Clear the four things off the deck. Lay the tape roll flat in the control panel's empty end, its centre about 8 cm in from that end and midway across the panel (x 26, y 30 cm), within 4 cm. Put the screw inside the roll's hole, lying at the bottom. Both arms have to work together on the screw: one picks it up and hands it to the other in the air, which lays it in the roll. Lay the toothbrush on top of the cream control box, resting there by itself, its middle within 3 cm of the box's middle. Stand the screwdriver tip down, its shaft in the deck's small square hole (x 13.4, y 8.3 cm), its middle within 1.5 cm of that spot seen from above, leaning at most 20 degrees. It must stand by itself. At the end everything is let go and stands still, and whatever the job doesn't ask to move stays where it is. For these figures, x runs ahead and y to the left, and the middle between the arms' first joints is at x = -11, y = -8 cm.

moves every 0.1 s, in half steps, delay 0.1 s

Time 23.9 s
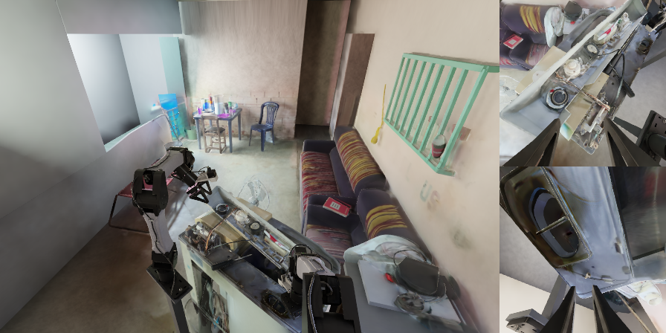C530 R533705358496600502591503541023 L454663459564576490487497401062

R507492507508502497500
R507500503
R504502499
R504502499
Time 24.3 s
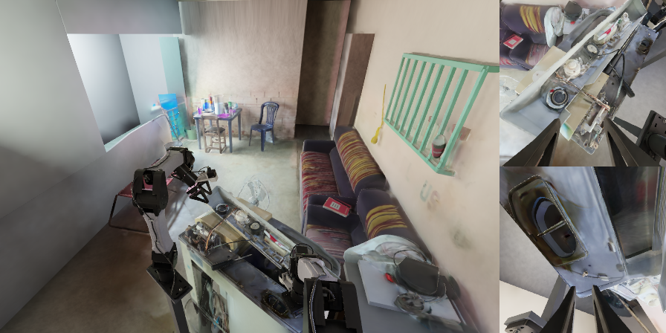C530 R533703359497600506592501540023 L454663459564576490487497401062

hold
hold
R502506499500516500500
R502512499498532501500
R502518499498536501500
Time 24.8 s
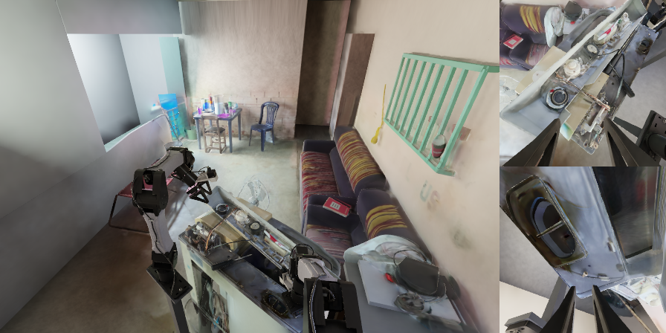C530 R534704359497600507593501537023 L454663459564576490487497401062

R501520502500534503500
R500528497497522502500
R500532493494512502500
R498528494494506502500
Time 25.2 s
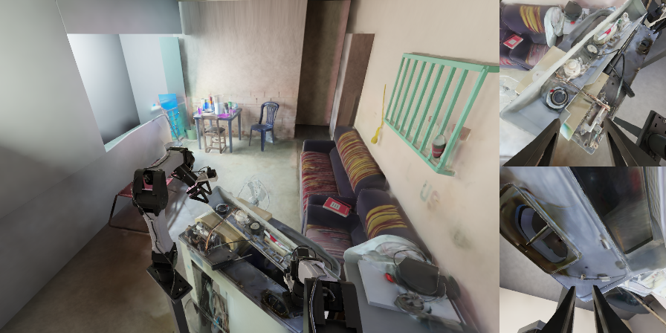C530 R534706359498600508597500523023 L454663459564576490487497401062

R498524494494502502500
R498518497
R498516497494502502500
R498514497494502502500
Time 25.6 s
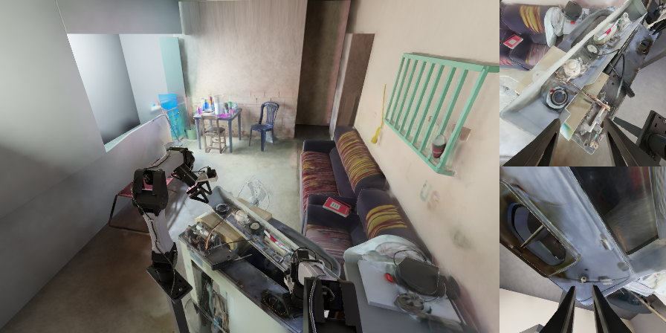C530 R534707359498600508598500522023 L454663459564576490487497401062

R498514494494500502500
R498512497
R499506498
hold
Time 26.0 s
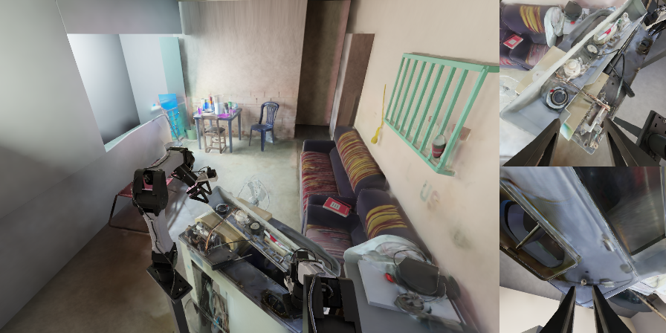C530 R534709358498600506598501522023 L454663459564576490487497401062

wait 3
R498502501
R497502502
R497502502
R498502504498500501500
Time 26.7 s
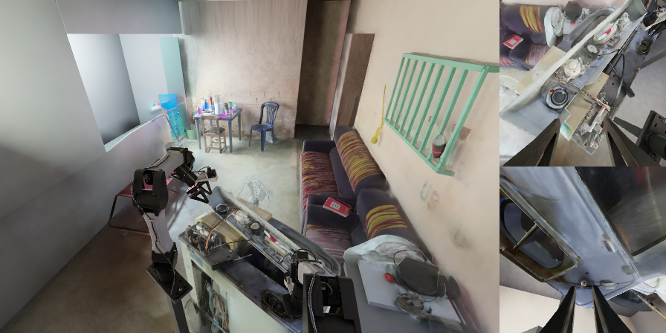C530 R534709358497600505598501522023 L454663459564576490487497401062

R498500504
R498500504
R498500504
R498500504
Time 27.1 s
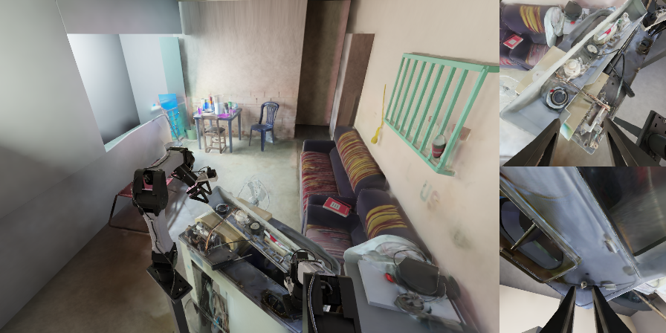C530 R534710358497600505598502522023 L454663459564576490487497401062

R498500504498500501500
R498502504
R498502504
R498502504
R498502504
R498502504
R498502504
R498502504
R498502504
R498502504
R498502504
R498502504
R498496501497500500500
R498490497
R497488500
R498486501
R498488501
R497490502
R498490504
R498490504
R498490504
R498490504
R498490504
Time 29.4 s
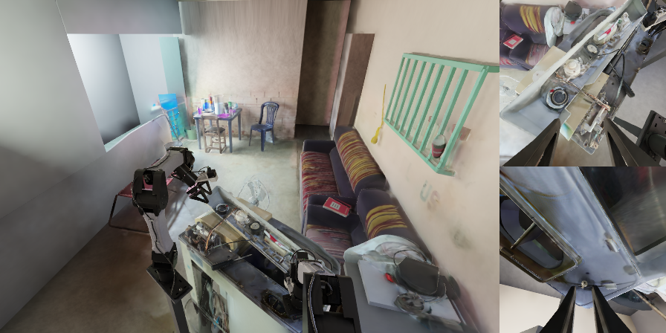C530 R534710358497600504598502522023 L454663459564576490487497401062

R498490504
R498494501
R499496498
hold
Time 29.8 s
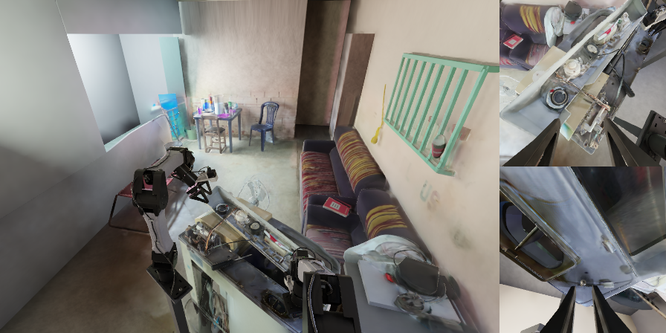C530 R534708359497600504598502521023 L454663459564576490487497401062

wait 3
R497502500
R497502500500498500500
R497504500
R497504500
R497506500
R497506500
R497508500498498501500
R499508498
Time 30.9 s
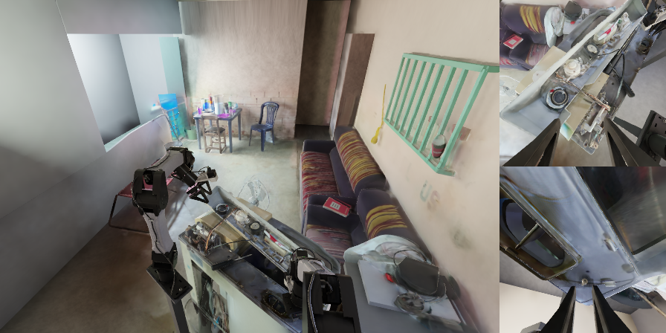C530 R534708358497600503598502521023 L454663459564576490487497401062

R499508498
R500506500
R498506501
R500506500498498501500
R500506500
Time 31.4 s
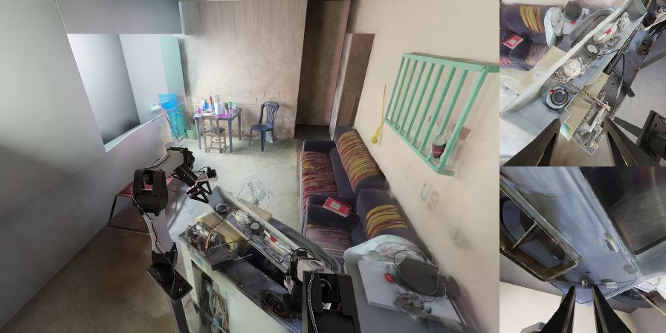C530 R534709358497600502598502521023 L454663459564576490487497401062

R500504503
hold
hold
hold
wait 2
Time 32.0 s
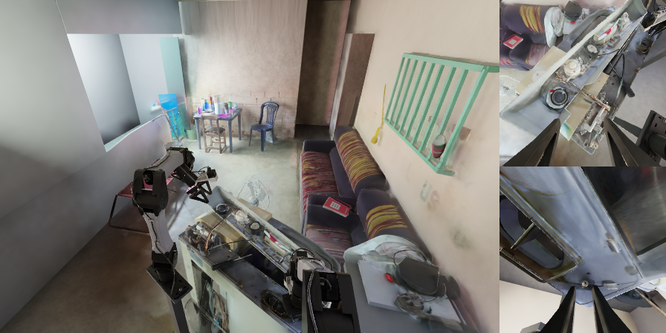C530 R534709358497600501598503521023 L454663459564576490487497401062

R499500506
R497500507
R497500507
R498500504
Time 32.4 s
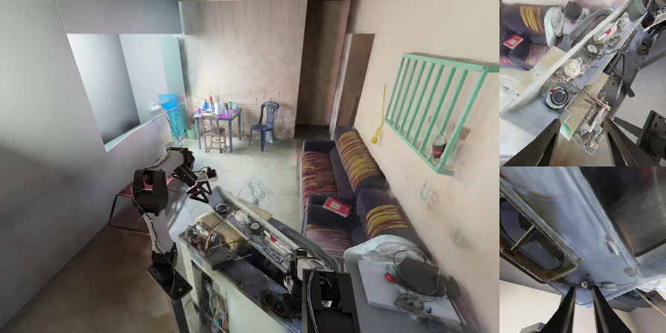C530 R534709358497600501598503521023 L454663459564576490487497401062

R498500504
hold
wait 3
R500500503503500500476
R500498503503500500476
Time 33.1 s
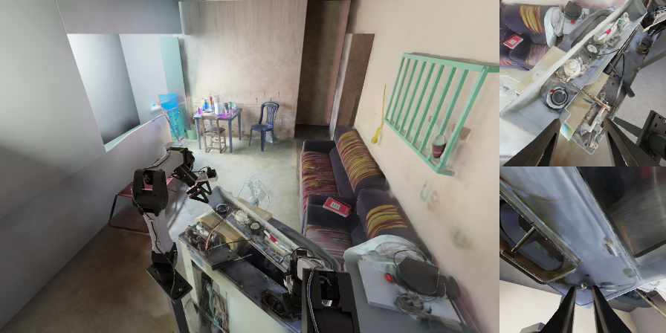C530 R534709359497600501598503521015 L454663459564576490487497401062

R500498500503500500493
R499498498502500499495
R500498497500500500495
R499498496500500500495
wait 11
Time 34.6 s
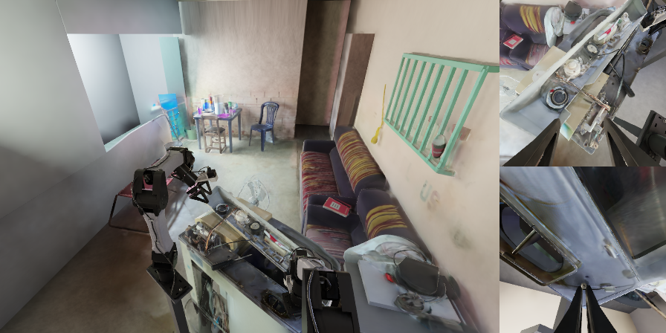C530 R534710359497600502598502522006 L454663459564576490487497401062

hold
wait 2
R500500500500500500514
R500500500500500500510
R500500500500500500507
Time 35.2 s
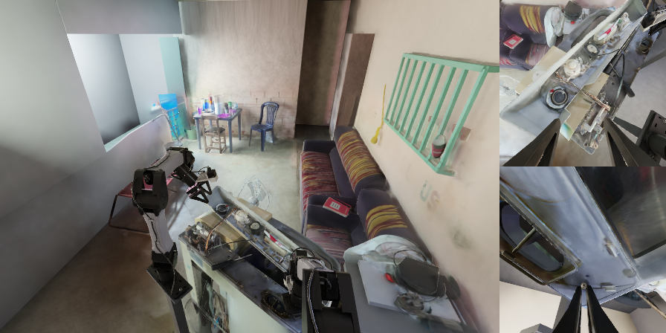C530 R534709359497600502598502522012 L454663459564576490487497401062

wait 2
R502502499
R500502497
R502502496
hold
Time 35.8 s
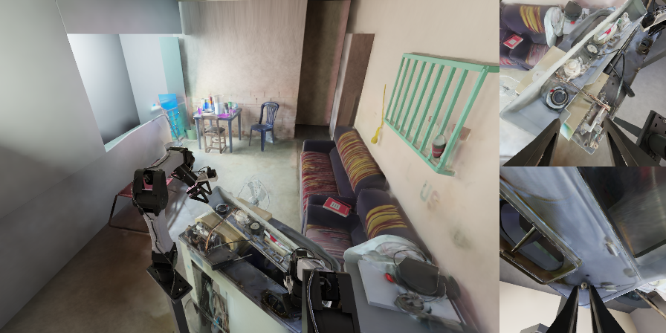C530 R534710358497600502598502522016 L454663459564576490487497401062

hold
hold
hold
R501500502500500500484
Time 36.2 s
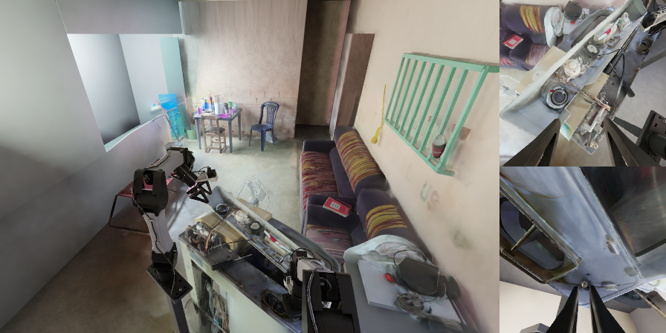C530 R534710358497600502598502522016 L454663459564576490487497401062

R501500502500500500484
hold
hold
hold
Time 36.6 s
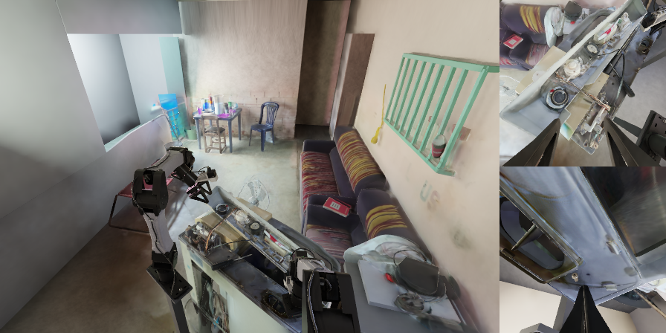C530 R534710358497600502598502522000 L454663459564576490487497401062

hold
hold
R500500500
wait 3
R498498501500500500514
R497496502500498500513
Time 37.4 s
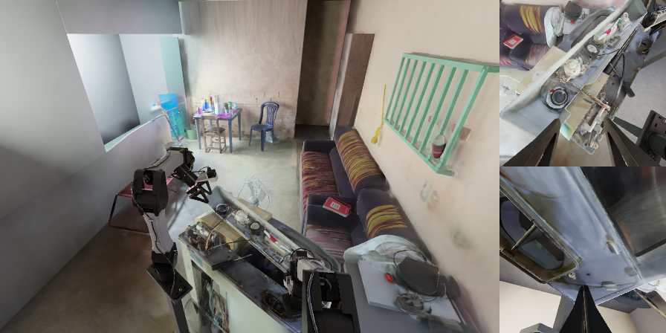C530 R534710358497600502598502522001 L454663459564576490487497401062

R491496509503494500510
R488494514504492499500
R483496517507490500500
R479496522507488500500
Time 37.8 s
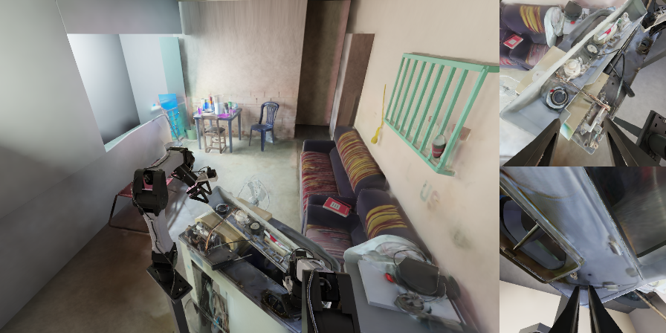C530 R533710358497600502597502524013 L454663459564576490487497401062

R483496524507492500500
R488498524507494500500
R492500523507498500500
R494500522507498500500
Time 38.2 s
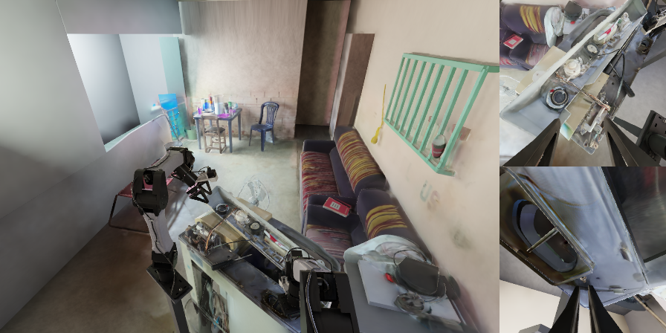C530 R531710359497600503596502528013 L454663459564576490487497401062

R495502521
R496502518
R496502515
R498502514
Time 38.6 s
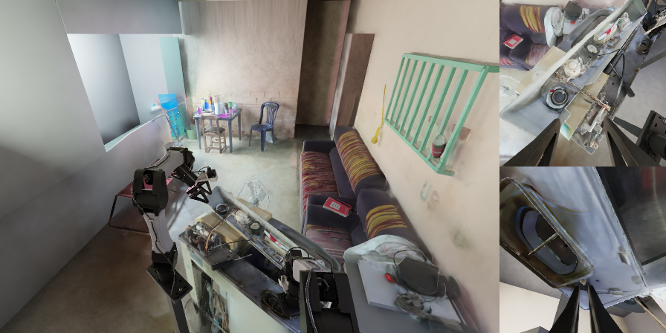C530 R531710360497600504596502528013 L454663459564576490487497401062

R497502512
R497502512
R497502510
R500502507
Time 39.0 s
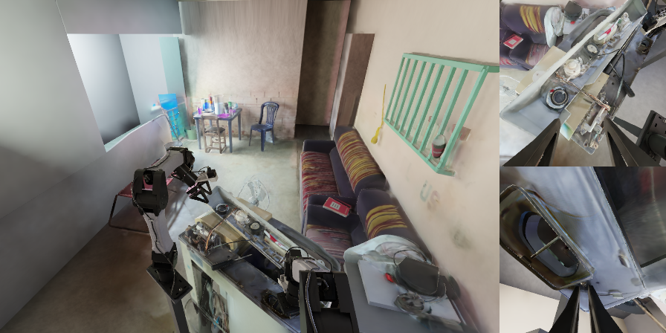C530 R530710361497600505596501529013 L454663459564576490487497401062

R501502504
hold
hold
hold
